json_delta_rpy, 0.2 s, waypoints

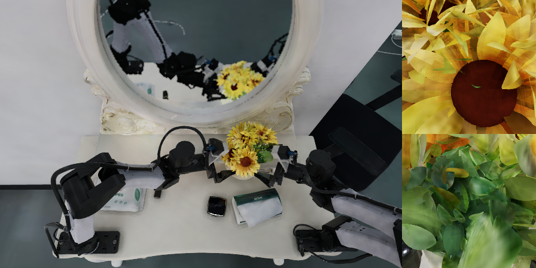R 235 -172 157, 41 88 -22, 90 -43 0, 92. L 245 -79 161, 19 -97 -16, -98 -19 -1, 92. Camera -91 37 928, 49 -2 -87, -1 -100 1

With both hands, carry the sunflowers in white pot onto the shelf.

{"right": {"position": {"x": -13.7, "y": -69.2, "z": -2.5}, "rotation": {"roll": -1.3, "pitch": -2.5, "yaw": 0.2}}, "left": {"position": {"x": -11.6, "y": -81.2, "z": -12.4}, "rotation": {"roll": 0.3, "pitch": 0.5, "yaw": -6.3}}}
